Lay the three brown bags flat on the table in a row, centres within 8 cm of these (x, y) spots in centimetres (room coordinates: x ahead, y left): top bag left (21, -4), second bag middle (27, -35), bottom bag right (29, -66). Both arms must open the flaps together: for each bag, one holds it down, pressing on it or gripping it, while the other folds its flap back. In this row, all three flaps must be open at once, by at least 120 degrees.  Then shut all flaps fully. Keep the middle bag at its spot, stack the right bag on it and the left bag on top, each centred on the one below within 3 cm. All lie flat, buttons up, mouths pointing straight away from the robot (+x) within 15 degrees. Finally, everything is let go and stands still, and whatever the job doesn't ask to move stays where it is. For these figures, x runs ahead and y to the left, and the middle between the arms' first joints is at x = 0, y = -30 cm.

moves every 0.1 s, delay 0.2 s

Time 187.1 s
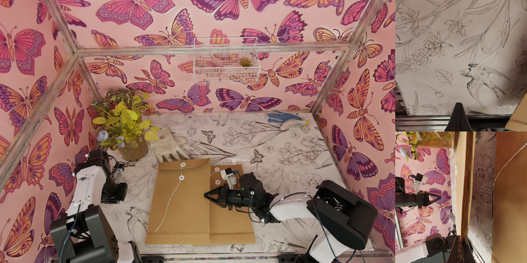C551 R505699333409534523535594498003 L420702328500600499600500498000

R544502488498493499497
R543503487498493499497
R543504488497492499497
R543506489496491499497
R535507487496491500497
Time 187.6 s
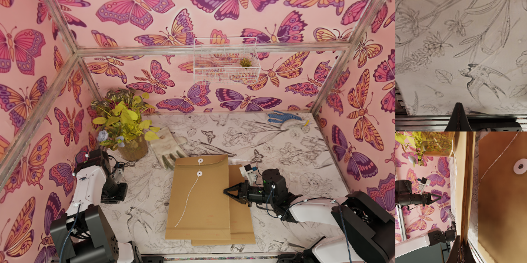C551 R523697336409533524534594500003 L420702328500600499600500498000

R530508485495490500497
R524507485496490501497
R517504485496490502497
R513504488497492502497
R509507487497492502497
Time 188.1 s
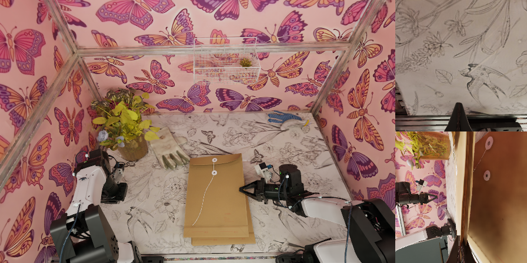C551 R538700339409536523536593499003 L420702328500600499600500498000

R509509488496493502497
R507507489496494503497
R503505489497494503497
R500504488497494503497
R499505488496495503497
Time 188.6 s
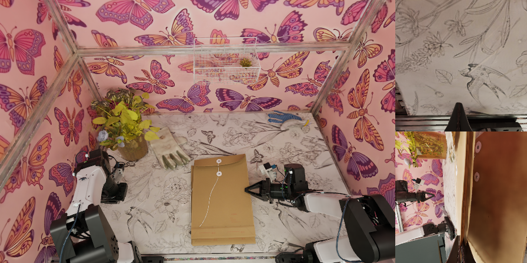C551 R543703340409536521537593500003 L420702328500600499600500498000

R500506489496496504497
R500506490496496504497
R500503490497496504497
R499500489498496504497
R498497489498496504497
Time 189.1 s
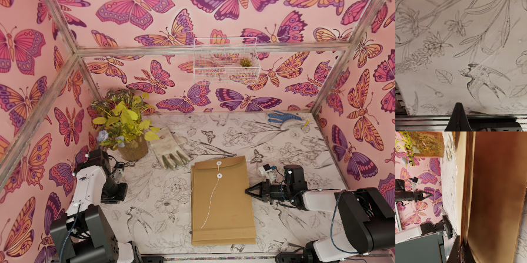C551 R544706340409537520538593500003 L420702328500600499600500498000

R498497488498496504497
R498498488497496504497
R498498488496496504497
R499499488496497503497
R499501490496498502497
